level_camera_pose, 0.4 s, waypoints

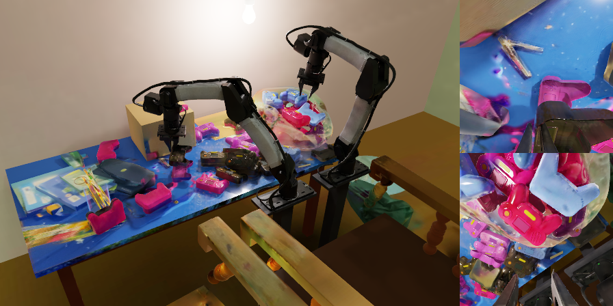R 300 607 1351, -11 98 17, 95 16 -26, 32. L -222 761 1188, -7 99 8, 100 7 6, 7. Camera 864, 0 55 84, 100 0 0
R575652588489598517595516474032 L445690547493599508600507506007

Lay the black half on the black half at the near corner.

R568651585480598510589522459031 L449676549489599512594506532000
